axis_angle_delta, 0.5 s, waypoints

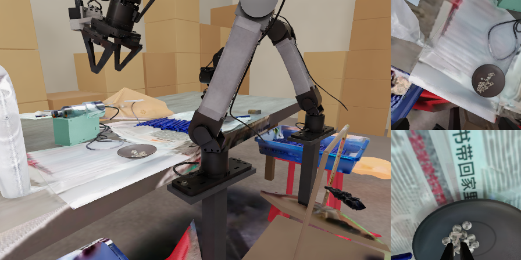R 375 -168 27, 3 1 -100, -1 -100 -1, 9. L 199 391 261, 34 23 -91, 58 -82 1, 92. Camera -369 628 267, 73 -63 -27, -66 -75 -2

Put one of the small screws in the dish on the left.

right position: -0.3 0.0 -0.7; rotation: -0.11 0.89 0.44 1.2; gripper: 0.9
left position: 0.0 0.0 0.0
